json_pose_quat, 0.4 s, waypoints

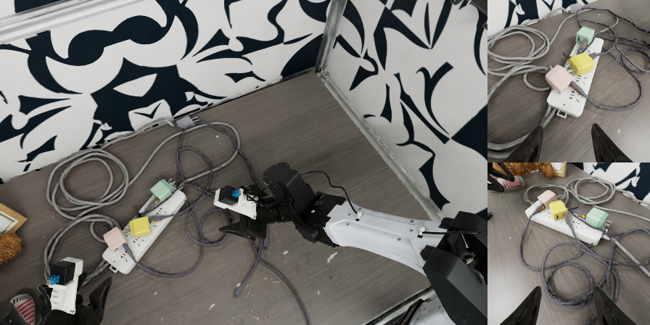R 390 -68 97, 43 73 -53, 85 -52 -2, 60. L 386 232 100, 63 -51 -58, -63 -78 1, 56. Camera 164 -9 776, 43 -20 -88, -45 -89 -1
{"right": {"position": [0.390, -0.068, 0.097], "rotation": [0.244, -0.766, -0.422, -0.418], "gripper": 0.060}, "left": {"position": [0.386, 0.232, 0.100], "rotation": [0.156, 0.840, -0.294, 0.428], "gripper": 0.056}}

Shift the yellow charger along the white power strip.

{"right": {"position": [0.392, -0.067, 0.099], "rotation": [0.247, -0.762, -0.425, -0.422]}, "left": {"position": [0.421, 0.174, 0.113], "rotation": [0.028, 0.916, -0.147, 0.371]}}
